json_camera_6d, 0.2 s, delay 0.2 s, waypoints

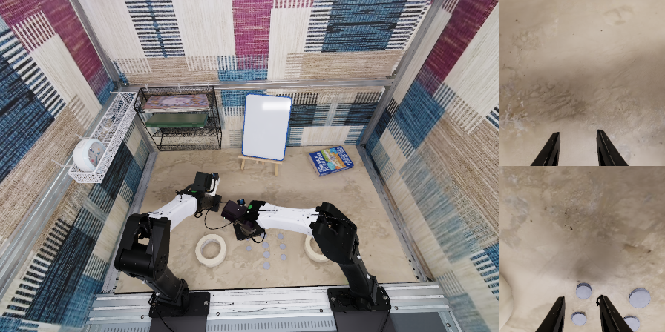R -12 269 899, -9 46 88, 96 -21 20, 30. L -153 155 961, 14 19 97, 96 20 -18, 37. Camera 908, -2 -63 -78
{"right": {"position": [-0.012, 0.269, 0.899], "rotation": [-0.277, -0.863, 0.423, 0.957, -0.209, 0.202], "gripper": 0.030}, "left": {"position": [-0.153, 0.155, 0.961], "rotation": [0.227, -0.962, 0.153, 0.964, 0.198, -0.179], "gripper": 0.037}}

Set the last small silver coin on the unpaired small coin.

{"right": {"position": [0.070, 0.221, 0.899], "rotation": [-0.265, -0.883, 0.388, 0.955, -0.183, 0.236], "gripper": 0.030}, "left": {"position": [-0.153, 0.155, 0.960], "rotation": [0.225, -0.962, 0.152, 0.964, 0.197, -0.181], "gripper": 0.037}}
